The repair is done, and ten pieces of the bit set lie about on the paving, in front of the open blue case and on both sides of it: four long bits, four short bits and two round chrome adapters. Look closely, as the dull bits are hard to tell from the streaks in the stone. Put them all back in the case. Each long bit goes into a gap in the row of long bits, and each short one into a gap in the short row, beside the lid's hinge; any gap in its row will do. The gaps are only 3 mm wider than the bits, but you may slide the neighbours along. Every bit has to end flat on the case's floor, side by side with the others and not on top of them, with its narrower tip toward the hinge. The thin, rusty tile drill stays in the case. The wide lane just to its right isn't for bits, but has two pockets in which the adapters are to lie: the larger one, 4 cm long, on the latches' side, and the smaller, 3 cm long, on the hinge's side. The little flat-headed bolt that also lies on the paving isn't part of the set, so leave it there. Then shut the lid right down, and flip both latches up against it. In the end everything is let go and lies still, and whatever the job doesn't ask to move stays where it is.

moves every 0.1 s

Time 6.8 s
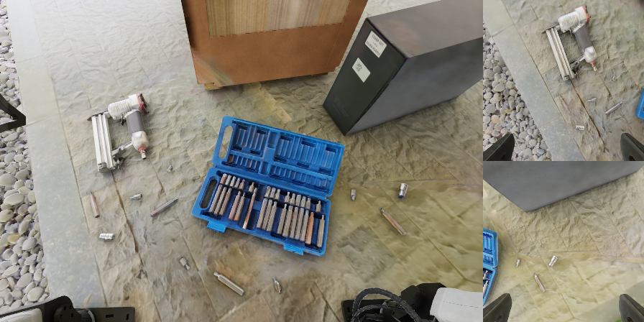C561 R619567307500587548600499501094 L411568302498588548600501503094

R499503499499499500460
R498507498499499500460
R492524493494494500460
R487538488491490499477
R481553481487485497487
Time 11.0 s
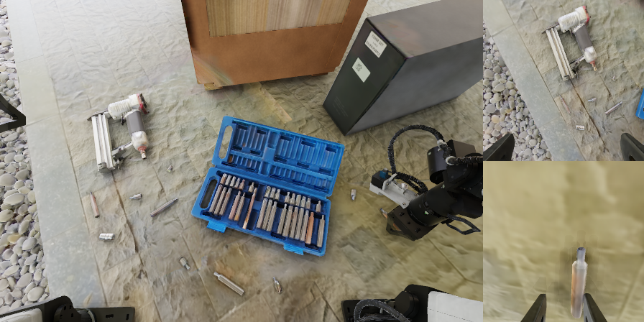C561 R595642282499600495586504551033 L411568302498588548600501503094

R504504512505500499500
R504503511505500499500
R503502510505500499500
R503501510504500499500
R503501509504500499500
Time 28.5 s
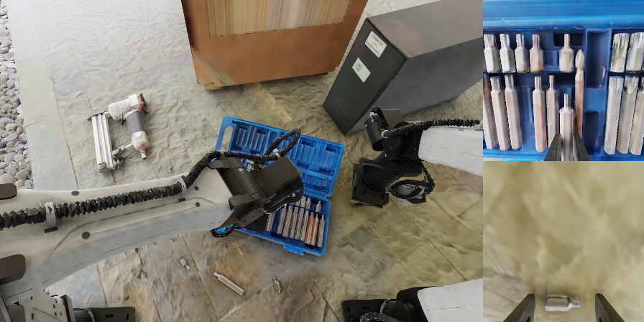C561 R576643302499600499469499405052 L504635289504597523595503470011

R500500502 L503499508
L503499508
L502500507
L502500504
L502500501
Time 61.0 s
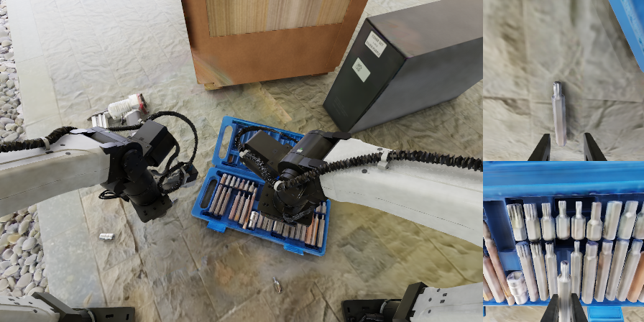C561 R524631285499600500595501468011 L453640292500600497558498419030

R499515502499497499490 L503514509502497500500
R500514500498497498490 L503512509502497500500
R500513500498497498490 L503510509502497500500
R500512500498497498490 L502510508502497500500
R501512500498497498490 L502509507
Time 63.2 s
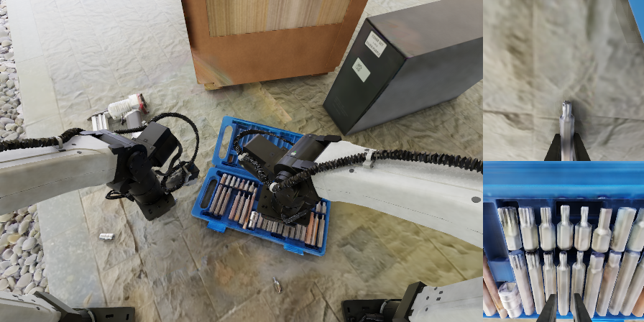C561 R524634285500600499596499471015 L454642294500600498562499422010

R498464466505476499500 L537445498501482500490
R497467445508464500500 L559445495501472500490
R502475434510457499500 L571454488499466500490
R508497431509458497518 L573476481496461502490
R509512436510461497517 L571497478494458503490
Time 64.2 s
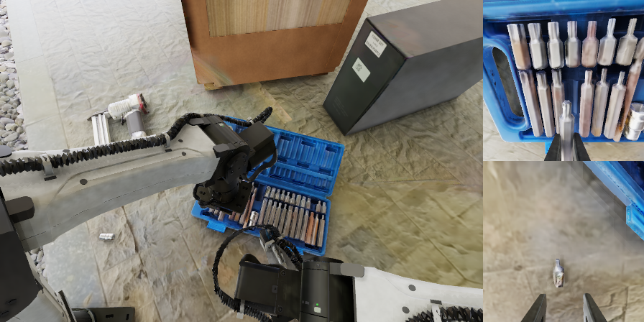C561 R524637249498600507593499538033 L493633291498600499595501468011

R491498506505498504500 L508494500500496499490
R494497505505498503500 L508495500
R496497504504498502500 L507495499
R497497504504498501500 L506495498
R497497504504498501500 L506495498
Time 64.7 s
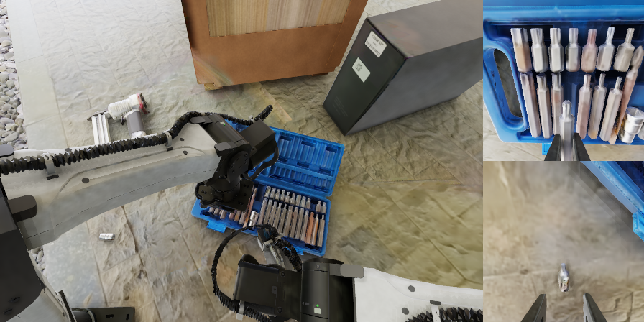C561 R523637250496600509593500538033 L494632292499600499596501471011

R497497504503498501500 L504495498
R497497503503498501500 L501497497
R498497502 L499499496
R498497501 L499500496
R498498500 L500501497
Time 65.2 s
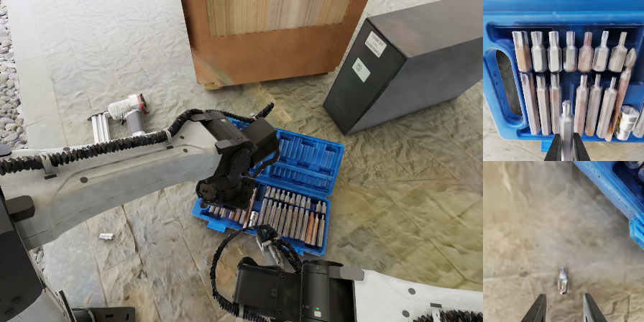C561 R523637251496599512592499540033 L495632292499600499596501471011

R498498500
R498498500
R498498500
R498498500
R498498500
R498498500
R498498500
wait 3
R500503499 L500501502
R501506499499500500500 L501503504
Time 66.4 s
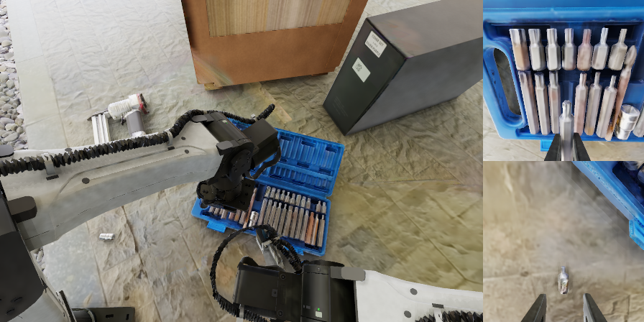C561 R523637251496599512592499540033 L495632292498600499596501471011

R501510498 L501506506
R502514498499499499500 L501508507
R504517497 L502508507
R507520497499499497500 L503507507
R507519497499499497500 L504505508502501498490
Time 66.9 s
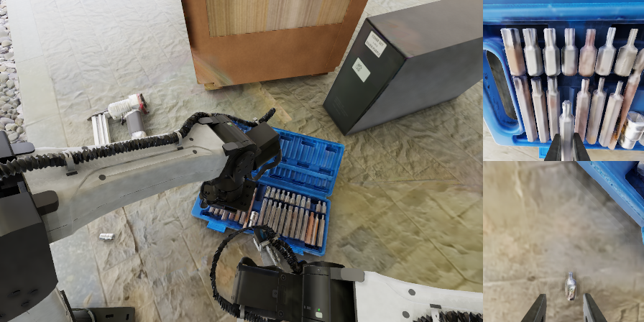C561 R521638251492599513591502540033 L495634292496600497596503471011

R507518497499499497500 L504503508502501497490
R507516498498499496500 L505502508503501497490
R508515497498499495500 L505502508503501497490
R509515497498500494500 L504502508503501497490
R510514497498500494500 L504502508502501497490
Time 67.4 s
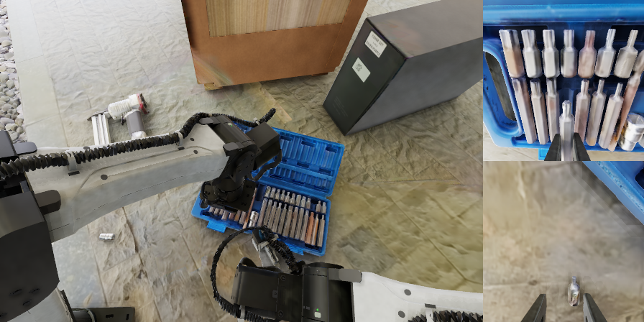C561 R520639251490599513591503541033 L495635292496600497596503471011

R510513497498500495500 L504502508502501497490
R509511497498500496500 L503502506502501498490
R507507498499500497500 L501502505
R503504498 L499502504
R501501499 L498502502
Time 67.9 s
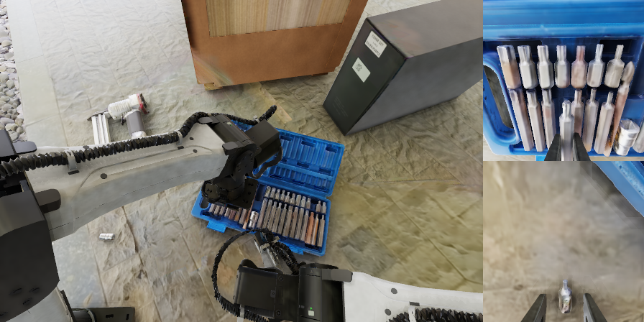C561 R522642251495599512591500541033 L496635294499600500595501470011

L498502500
L498502498
L499501498
L499501498
L499501498
L499501498
L499501498
L499501498
L499501498
L499501498
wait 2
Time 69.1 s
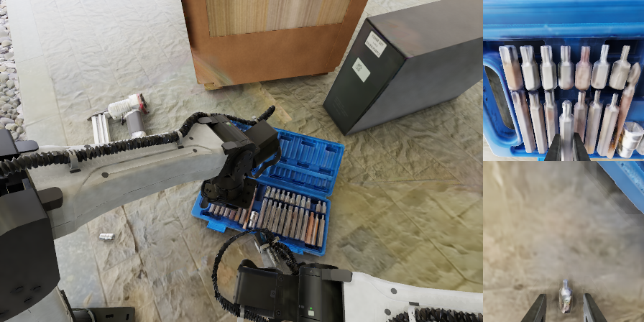C561 R522642250495599512591500541033 L496635294499600499595501470011

hold
hold
R499500500500500500467 L500499500500500500514
R500500500500500500467 L500499500500500500505
R499500500500500500487
R499500500500500500490
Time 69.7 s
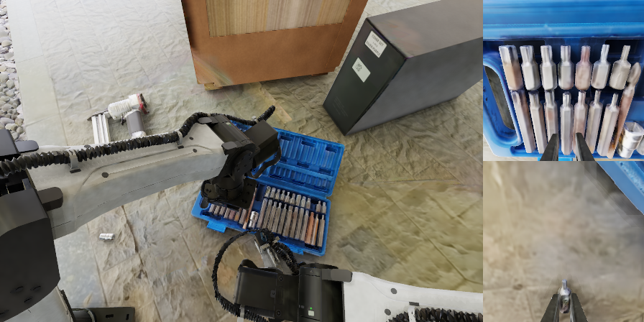C561 R523642250495599512591500541010 L496635294499600499595501470015

R499499500500500500490 L500498500
R499498500500500500490 L500496500
R500493500 L498488499
R499487500 L497479499
R504473506500505501490 L474472494500497500500
R509459512500510501490 L453466489500494499500
R517449525500519501490 L428466483501491499500
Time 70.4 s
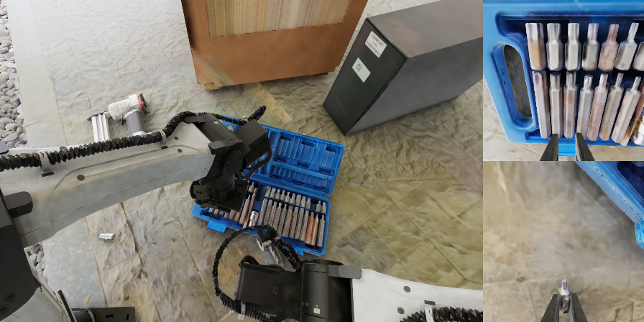C561 R523637252494599512593501538010 L488632292498600498596502473015

R526447536500527501490 L416469482501489498500
R536460545499531498490 L415478480501490498530
R542471548499531497490 L416487479501492499530
R542483550498529497490 L418494478500494499517
R539488551499527498490 L419498478501495499500
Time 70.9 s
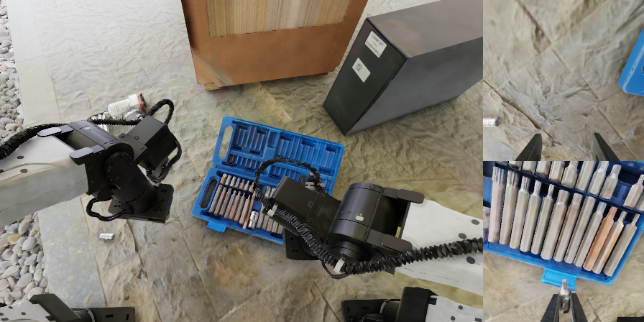C561 R535626273499599513600501496010 L453627284499600499600501491045

R533496550500524499490 L421504479501497499500
R529505548500522499490 L424510478501498499500
R521512538499515499490 L441517483
R511512532501509501490 L458521489502504499500
R502506523503503502490 L480515499504507499500
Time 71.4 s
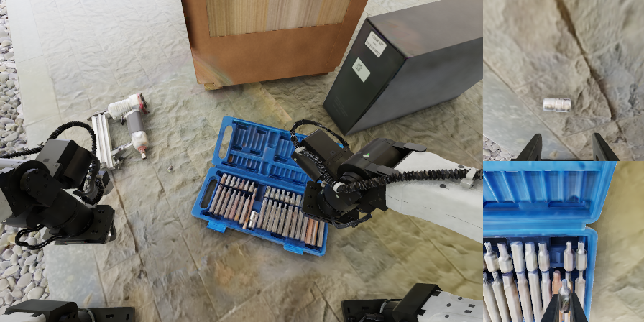C561 R547631287506599509595497470010 L426635274500600493600500501045

R497502516504500503490 L492508507506506499500
R497499511503499502490 L498501511507505499500
R499498507 L499500509506503500500
R500498505 L499499506504501500500
R501498505 L499498505504500500500
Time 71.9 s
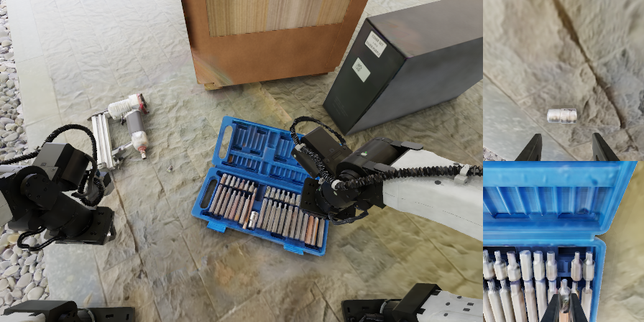C561 R546631289504599511596499471010 L425636276500600496600500496045

R501498504 L499498504504500500500
R500498504 L499498504503500500500
R499498503 L499498503503500500500
R499498503 L499497503
R499498503 L499497503
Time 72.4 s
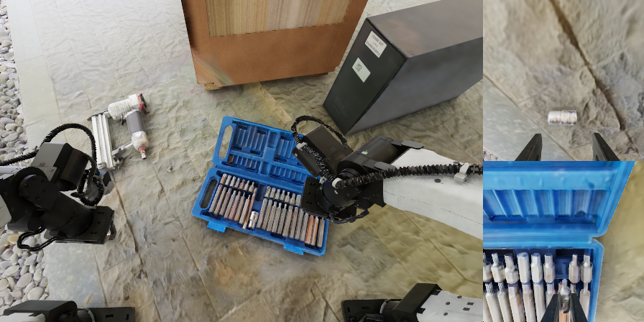C561 R546632290505599511596499471010 L425636277500600499600500496045

R498498503 L499498501
R498498502
R499498501
R499499500
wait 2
R501501502 L499504499499499500500
R502503504 L498509498499498500500
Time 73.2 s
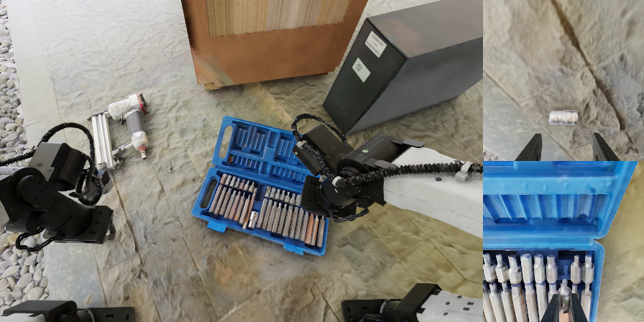C561 R546631290504599512596499471010 L425636277500600499600500496045

R502505506 L497514497498497500500
R502507508 L497517497498497500500
R501507507 L498517500499497500500
R500507506 L499516502
R499505505 L500513504
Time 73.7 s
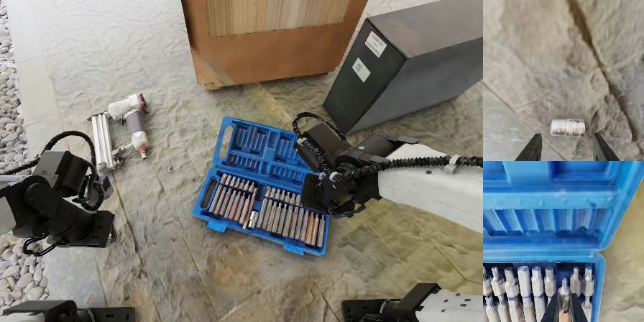C561 R547633292505599511595499470010 L424641276500600498600500498045

R499504503 L500511505500498500500
R500503502 L500508503
R500502501 L500507501
L500505499
L500505498
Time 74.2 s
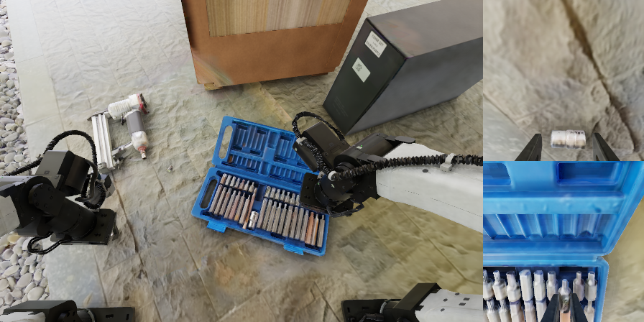C561 R547634293504599512596499470010 L424642277500600501600500498045

L500505497
L500505497
L500504498
L500502499
hold
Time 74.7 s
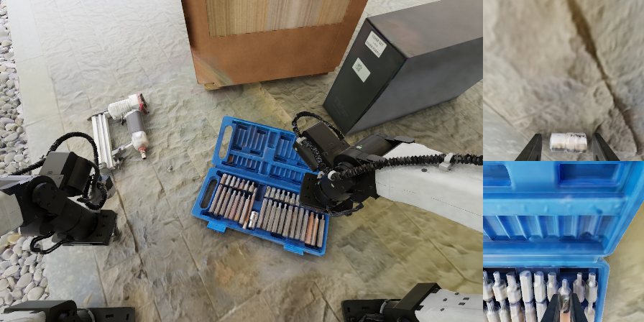C561 R547634293504599512596499471010 L424643277500600499600500499045

hold
hold
R501501499500499500514 L500500500500500500473
R500501499500499500505 L500500500500500500473
L500500500500500500485
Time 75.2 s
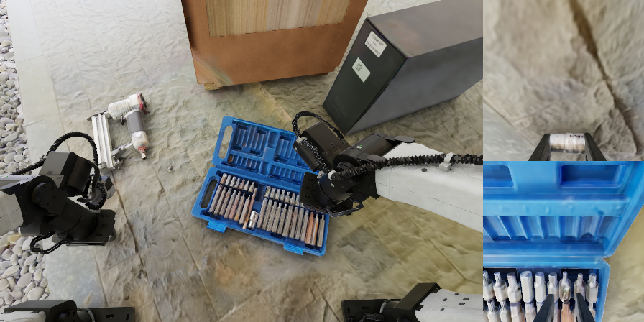C561 R547634294504599512596500471019 L424643277500600498600500500029

L500500500500501500489
R501500498 L500499500500501500489
R501499498 L500497500500501500489
R501493498 L502489500
R502487498 L504480502501502500490
R505473505500492501500 L524469507501514500490
R509461511500483502500 L543459512501527500490
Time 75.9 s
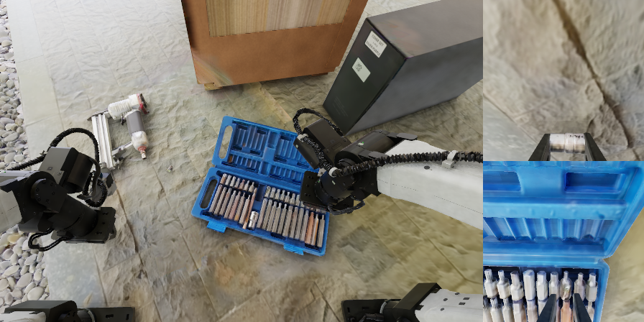C561 R546633294504599512596500473015 L425641278500600499600500498029

R507453521500470504500 L561459515501539500490
R503451524500459505500 L566464512499543500490
R498456528499452505540 L568474508496546502490
R496464530497448505540 L569480508495547503490
R497476533494447504540 L570483510496549502490
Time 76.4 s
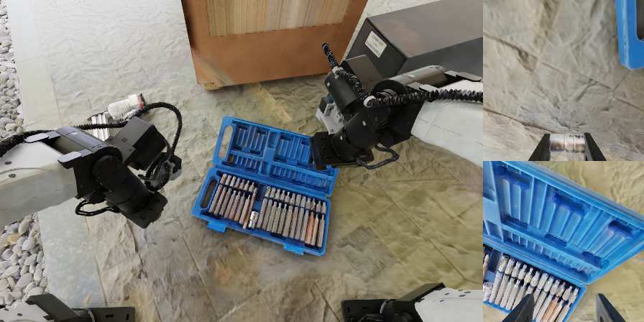C561 R548614312490598516598507519059 L456628287501600502580500440029

R498483535493447505538 L570485512498549502490
R499487535492446507528 L571488512498550502490
R499489534492445508510 L572490511498551502490
R501502523491443510500 L573494511498551502490
R502514511489441511500 L571496511498551503490
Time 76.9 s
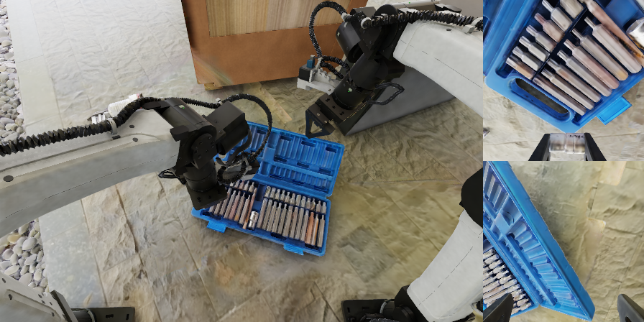C561 R549611333479598505573512567091 L484626295502600502538501408029

R501533485487448511500 L570501509498551503490
R497544469487456510500 L569505508498552504490
R493540459489470508500 L554510503497545505490
R490533465492481507500 L540513499497538505490
R489519480497489506500 L517511493496526506490
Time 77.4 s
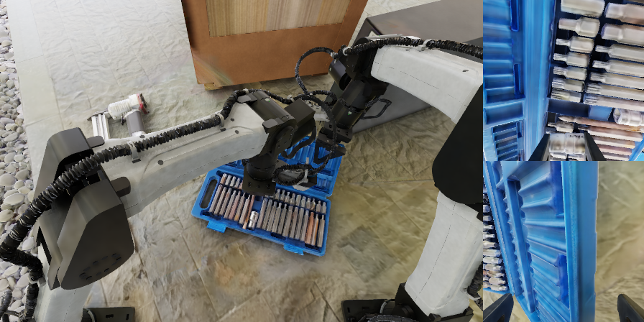C561 R552628326475595478533529590091 L514631303503600502482503402029

R488506491500494505500 L505506491497517505490
R489498496502496505500 L499501490497510504490
R491496495501498504500 L500498490498507503490
R492495493499499503500 L500498491498506503490
R493493493499499503500 L500498491498505503490
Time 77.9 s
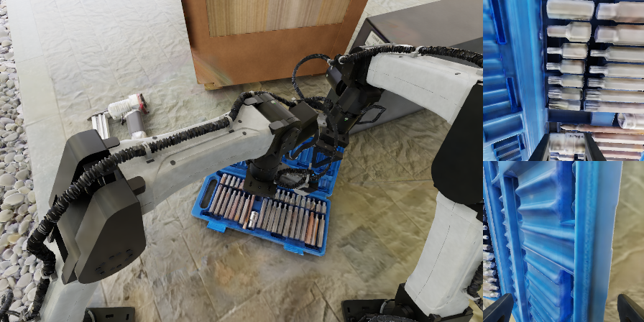C561 R551630326475594479529528591091 L514633303502600501475502403029

R493492493499499503500 L500498491498505503490
R493492493499499503500 L500498491498505503490
R494493493 L500499492498504502490
R495493494 L500501494498503502490
R498493495 L499502497
